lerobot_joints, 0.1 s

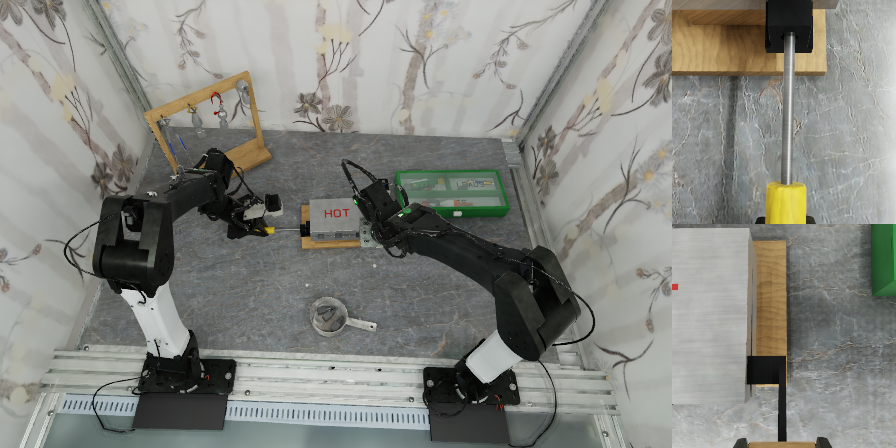R joints 40 92 64 -35 17 30, 321 -103 113, 51 4 -86, 9 -100 0, 30. L joints -6 107 69 -43 35 76, 346 181 61, 5 -57 -82, -100 -9 0, 16. Camera -149 -6 903, 53 0 -85, 3 -100 1
{"right_j1.pos": 39.6, "right_j2.pos": 91.9, "right_j3.pos": 63.6, "right_j4.pos": -34.8, "right_j5.pos": 17.1, "right_j6.pos": 30.2, "right_grip.pos": 32, "left_j1.pos": -5.7, "left_j2.pos": 106.7, "left_j3.pos": 69.5, "left_j4.pos": -43.5, "left_j5.pos": 34.9, "left_j6.pos": 76.4, "left_grip.pos": 17}

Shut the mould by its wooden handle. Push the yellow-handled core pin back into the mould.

{"right_j1.pos": 40.5, "right_j2.pos": 91.7, "right_j3.pos": 62.4, "right_j4.pos": -34.0, "right_j5.pos": 17.5, "right_j6.pos": 31.0, "right_grip.pos": 0, "left_j1.pos": -5.7, "left_j2.pos": 106.7, "left_j3.pos": 69.5, "left_j4.pos": -43.5, "left_j5.pos": 34.9, "left_j6.pos": 76.4, "left_grip.pos": 0}
